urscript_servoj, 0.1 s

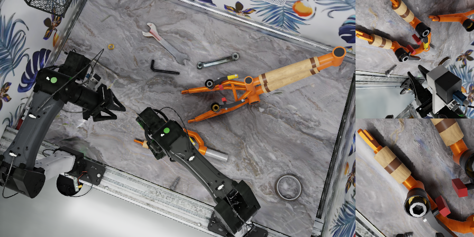R joints 63 107 92 -70 1 9, 170 27 123, 4 7 -100, 81 -59 -1, 29. L joints 0 70 70 -83 44 -46, 197 190 230, 8 -69 -72, 66 -51 55, 39. Camera 15 -73 1181, 23 8 -97, 35 -94 0
servoj([1.1075, 1.8629, 1.6107, -1.2276, 0.0190, 0.1585]) # right
rq_move(175) # right
servoj([0.0016, 1.2140, 1.2207, -1.4506, 0.7604, -0.8042]) # left
rq_move(149) # left

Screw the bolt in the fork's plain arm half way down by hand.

servoj([1.1059, 1.8710, 1.6133, -1.2176, 0.0165, -0.5446]) # right
rq_move(179) # right
rq_move(147) # left
